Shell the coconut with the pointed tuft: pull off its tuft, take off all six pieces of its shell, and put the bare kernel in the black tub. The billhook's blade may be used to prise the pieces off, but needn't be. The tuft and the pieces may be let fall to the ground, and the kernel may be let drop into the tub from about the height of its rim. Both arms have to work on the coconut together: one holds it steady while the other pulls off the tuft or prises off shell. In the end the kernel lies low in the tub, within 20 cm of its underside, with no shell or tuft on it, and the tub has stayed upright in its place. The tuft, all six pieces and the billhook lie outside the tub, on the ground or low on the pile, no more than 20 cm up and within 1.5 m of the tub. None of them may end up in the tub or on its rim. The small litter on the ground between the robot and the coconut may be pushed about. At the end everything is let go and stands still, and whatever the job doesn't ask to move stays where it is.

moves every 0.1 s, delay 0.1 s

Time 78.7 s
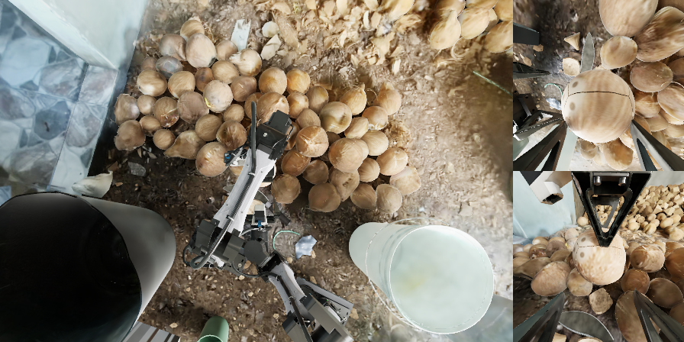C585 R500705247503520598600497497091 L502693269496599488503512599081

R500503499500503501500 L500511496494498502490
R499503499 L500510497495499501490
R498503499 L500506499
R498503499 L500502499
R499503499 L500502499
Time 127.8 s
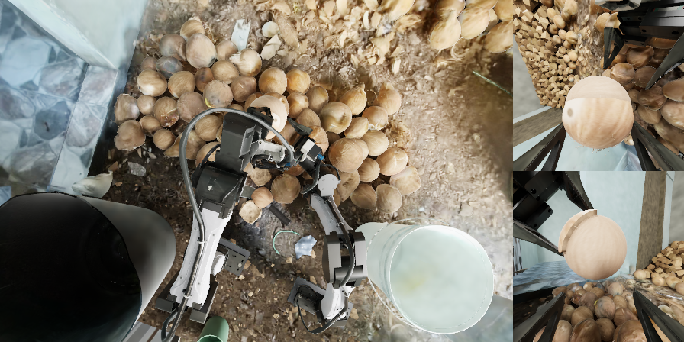C585 R513669292430465562566501575091 L502647291536566566470575441081

hold
hold
hold
hold
R493503504502500501500 L499501500498496493490
R486505508503500503500 L499501500495493487490
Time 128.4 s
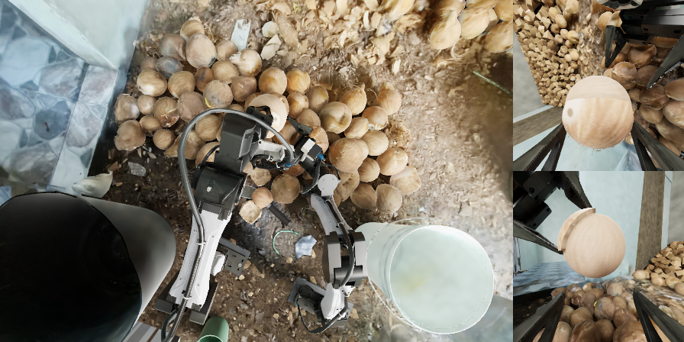C585 R513669293430464562566501575091 L502646291536565567470576442081

R478502515505500506500 L499504498491487477490
R474495519507500508500 L498510497486484469490
R477487519507501509500 L496515497482481464490
R482483517507501509500 L496519497480480461490
R489480514506502508500 L498519496479480459490
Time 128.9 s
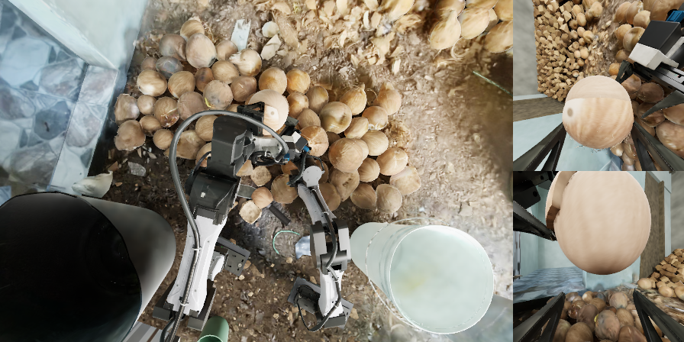C585 R503668299432454557565500576091 L502643292543556571503577437081

R494481512505502508500 L499518495479480459490
R498482508502502506500 L499517494480483463490
R500482505500501504500 L499517495482485467490
R501483503 L499517496485490477490
R500480502 L499516497488494486490
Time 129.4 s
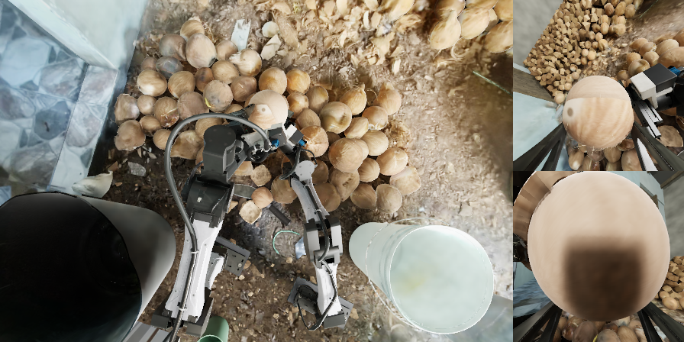C585 R499662303436447556566501575091 L501644292549547573547557432081

R497478502 L499516498491497492490
R495477502 L499515499493498495490
R494478502503500501500 L498515499494499497490
R494483503 L498515499495500498490
R496491503 L498512499496500498490
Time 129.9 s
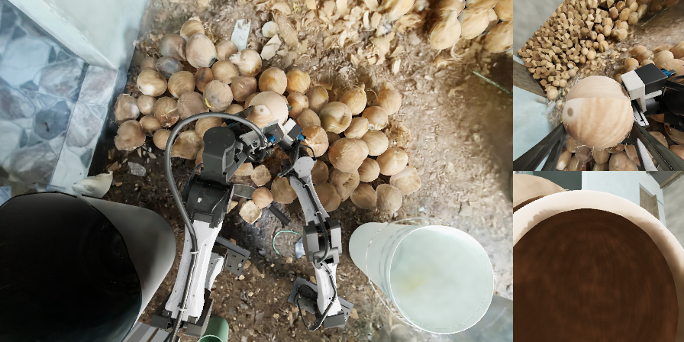C585 R497657305436447556565502576091 L501645292550547573554549432081

R500494502 L500513498496501499490
R503494501 L503512497496501499490
R505491501502502500500 L505509497496502499490
R505489500503502501500 L505507497497502499490
R505488500503502501500 L504506497497502500490
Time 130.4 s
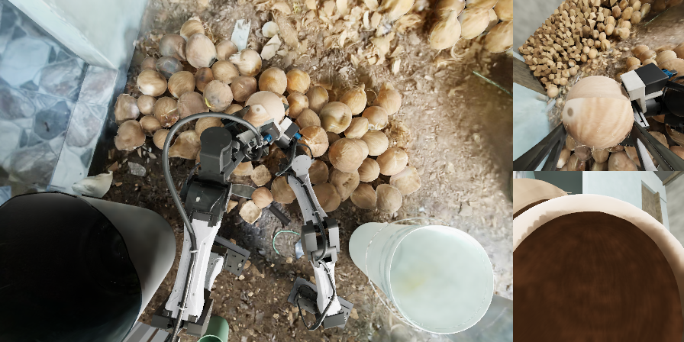C585 R495658306435448556564502577091 L500646292549547574556548432081

R505489501502502501487 L504506497497502500490
R505489500502502501487 L503505498497502500490
R506489500502502501489 L504505498
R505489500502502501489 L504505498
R504490500502502501489 L503504498
R503490500 L503503499
R503490500 L504503499
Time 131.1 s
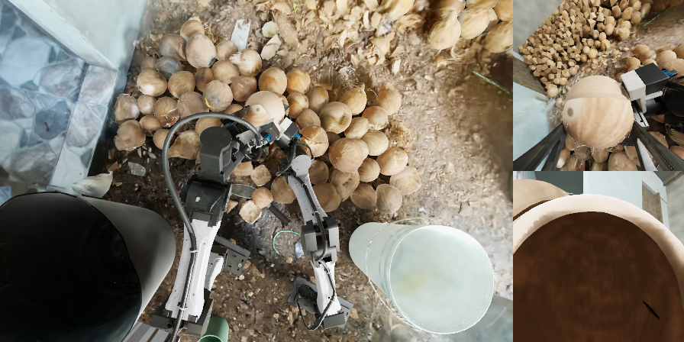C585 R495658306435448555564501577090 L499646292549547574556548432081

R503490499 L504503499
R503490499 L504503499
R502491500 L504503499
R502491500 L503503499
R503491500 L504503499
R503491500 L504504499
R502491500 L504504499
R502492500 L503504499
R503491499 L504504499
R503491500 L504504499
R503492500 L504504499
R502492500 L504504499
R503499499501501501514 L504504499
R504507498 L504504499
R506514497 L504504499
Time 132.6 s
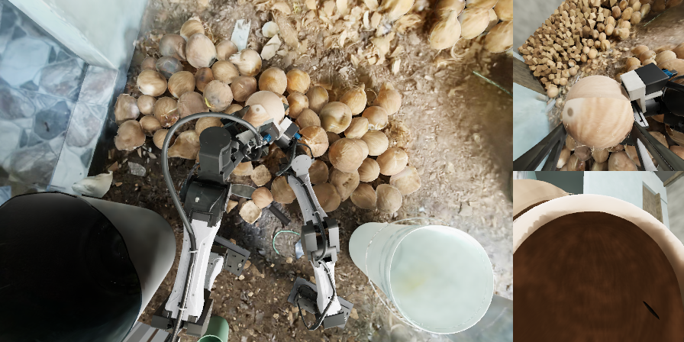C585 R495657306435447555565500576090 L499646292549547573556548432081

R507522496 L503504499
R506525495 L502505501
R505527495497499500500 L500505503
R505521495496498499500 L498503504
R506514494496497498500 L497503505
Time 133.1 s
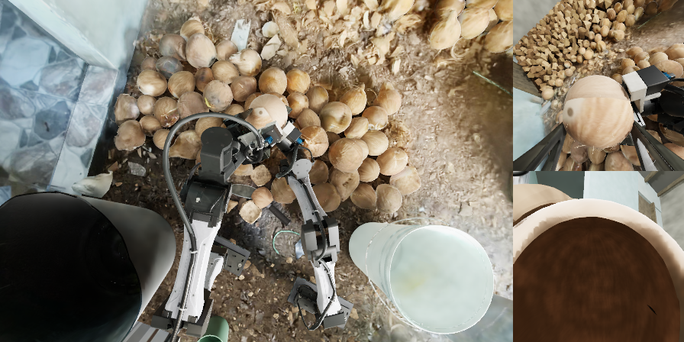C585 R498658304439443555567500574092 L501647290552549570554545429081

R506506494496497497500 L496500505502497501490
R507497492498497497500 L495496503503497501490
R504491494499497498500 L495494503503497501490
R501488496499496498500 L494495503503497501490
R497486498500496498500 L494495503503497501490
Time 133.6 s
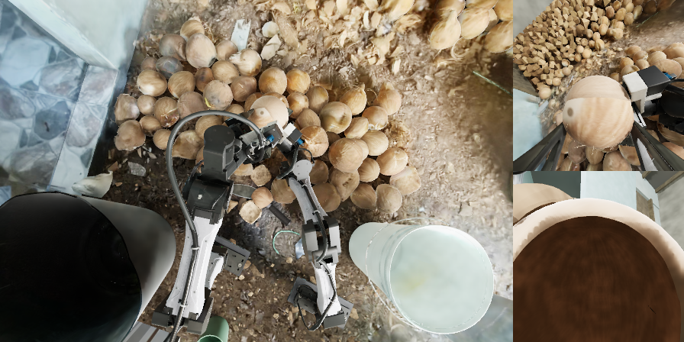C585 R498660305439446558568502573092 L502648291552550570554544428081

R494484500501496498500 L494496502502498501490
R493483500502497499500 L495498500
R491484500502497500500 L498501497
R494489500501497501500 L500505497
R497494500 L503508498497502500490
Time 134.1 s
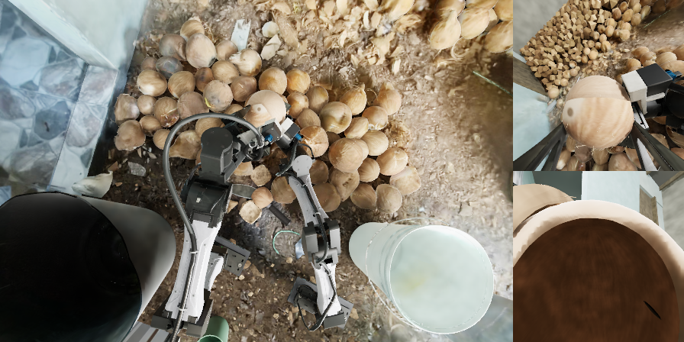C585 R496655306437447557567500574092 L500645292549545575556549433081

R500498499 L504511498496503500490
L504512498496503500490
L504512498496503500490
L504512498496503500490
R500500499499498502486 L504511499496503500490
R500499499499498502486 L504511499496502500490
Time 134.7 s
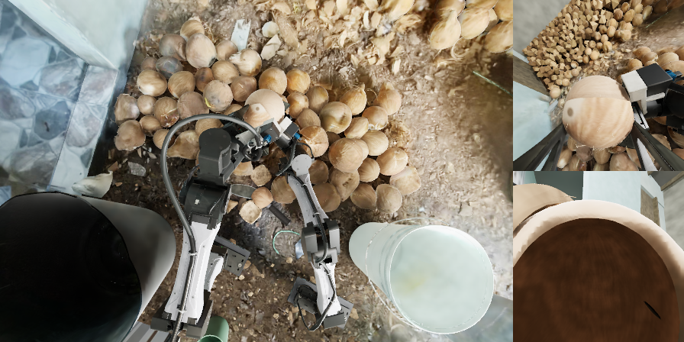C585 R495655306437447556567499575092 L499644292548545575557549434081

R500499499499498501487 L504510499496502500490
R501498499500499501487 L504509498497502500490
R501497499500499501487 L504508498497502500490
R501497499 L504508498497502500490
R501497499 L504508498497502500490
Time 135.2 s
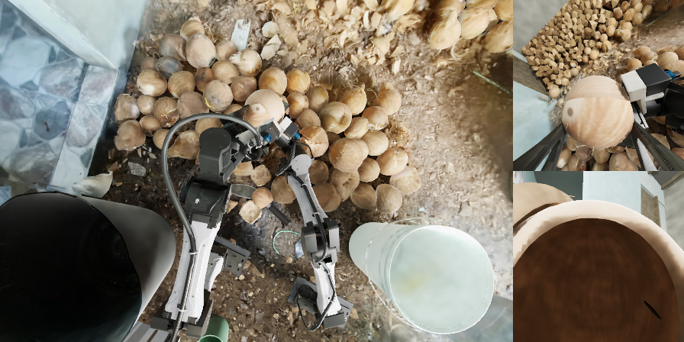C585 R495655306436447556566500575092 L499645292548545575557549434081

R501497499 L504508498497502500490
R501497499 L504508499497502500490
R501497500 L504508499497502500490
R501497500 L504508499497502500490
R501497500 L504508499497502500490
R501497500 L504508498497502500490
R501497500 L504508499497502500490
R501497500 L504508499497502500490
R501497500 L504508499497502500490
R501497500 L504508499497502500490
R501497500 L504508499497502500490
R501498500 L505509497495505500490
R501498499 L506510496492508500490
